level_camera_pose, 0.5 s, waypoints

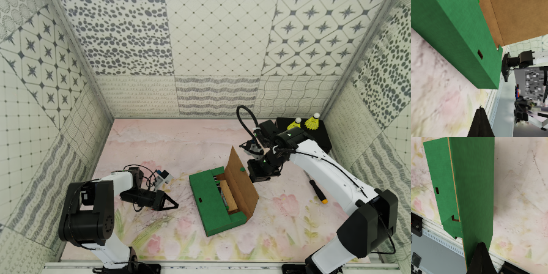R 158 684 373, -35 94 -1, 90 34 28, 0. L -116 788 322, 90 43 -8, 38 -87 -32, 0. Camera 882, 0 77 64, 100 0 0
R539671343465594499590534528000 L471697331590543492538413468000

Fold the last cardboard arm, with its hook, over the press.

R524669340472595511593524527000
